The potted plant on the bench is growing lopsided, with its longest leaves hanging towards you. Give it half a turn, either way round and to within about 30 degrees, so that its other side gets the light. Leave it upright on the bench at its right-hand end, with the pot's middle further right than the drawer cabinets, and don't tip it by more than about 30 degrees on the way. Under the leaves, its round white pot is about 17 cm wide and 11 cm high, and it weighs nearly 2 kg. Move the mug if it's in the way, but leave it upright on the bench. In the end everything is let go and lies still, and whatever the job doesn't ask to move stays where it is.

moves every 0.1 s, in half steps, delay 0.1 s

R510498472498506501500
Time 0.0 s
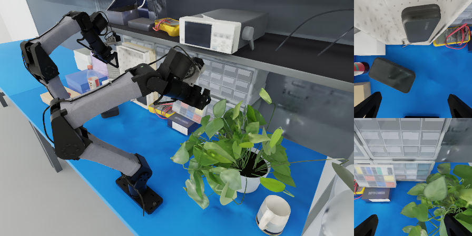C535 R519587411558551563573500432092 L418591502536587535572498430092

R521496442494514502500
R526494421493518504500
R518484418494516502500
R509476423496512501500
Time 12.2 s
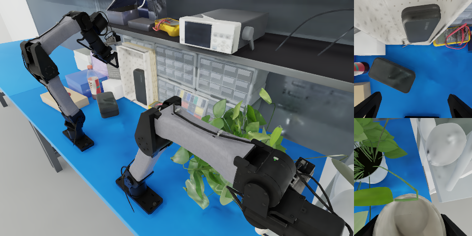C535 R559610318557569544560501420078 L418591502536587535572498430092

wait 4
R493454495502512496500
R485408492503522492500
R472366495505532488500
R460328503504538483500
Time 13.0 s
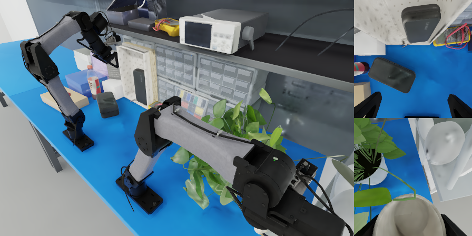C535 R559608317559569543556503417078 L418591502536587535572498430092

R461350516502528485500
R449352542502528485500
R441362560507528486500
R428370582506530489500
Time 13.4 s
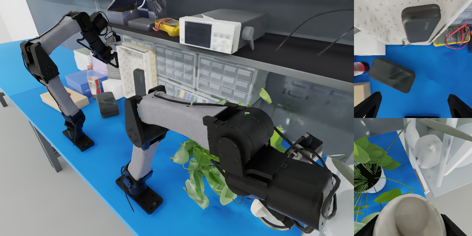C535 R554590317568566532543500410078 L418591502536587535572498430092

R420378597506530489500
R428406600505524493500
R443434593505518496500
R456458586502512499500
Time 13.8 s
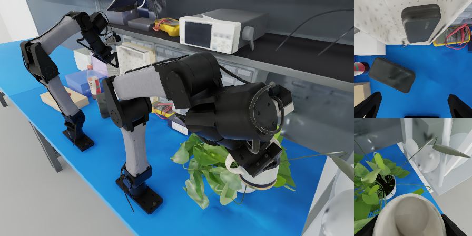C535 R544574328575561525532500405078 L418591502536587535572498430092

R472478553501510502500
R473482551496508501500
R469480556494506500500
R464480574493504498500
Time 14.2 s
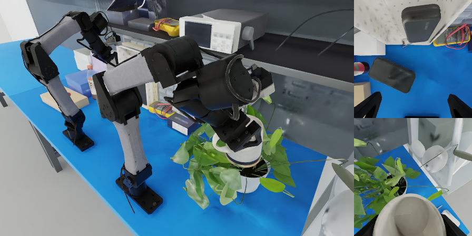C535 R538571342574562526529505405078 L418591502536587535572498430092

R469472556490504495500
R470476553490504495500
R472484553490504498500
R469494567493502501500
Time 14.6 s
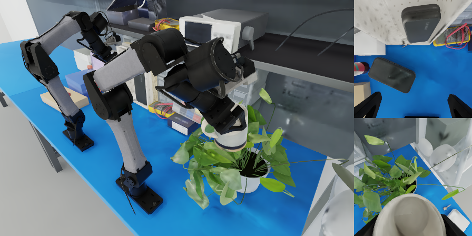C535 R533569354573563528532506405078 L418591502536587535572498430092

R477488547492504497500
R474488544489504496500
R476494545487504498500
R473500561487502501500
